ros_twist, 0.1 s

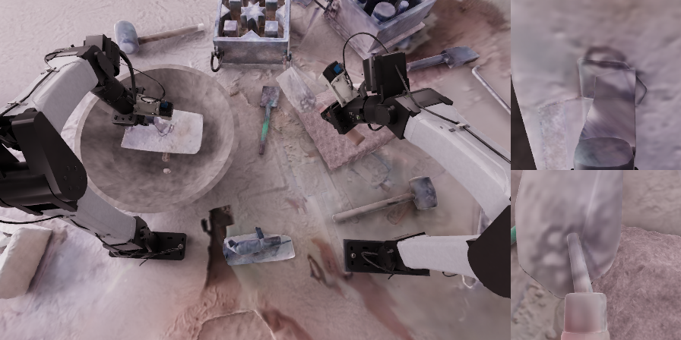R 346 -144 159, 37 43 -82, 66 -74 -9, 24. L 334 347 110, 3 -10 -99, -100 6 -4, 26. Camera 19 12 762, 27 3 -96, 5 -100 -2

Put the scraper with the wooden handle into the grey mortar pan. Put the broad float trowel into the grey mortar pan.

right_twist: {linear: {x: 0.003, y: 0.000, z: -0.007}, angular: {x: 0.00, y: 0.00, z: 0.00}}
right_gripper: {position: 0.000}
left_twist: {linear: {x: 0.002, y: 0.001, z: -0.031}, angular: {x: -0.02, y: -0.05, z: 0.00}}
left_gripper: {position: 0.000}
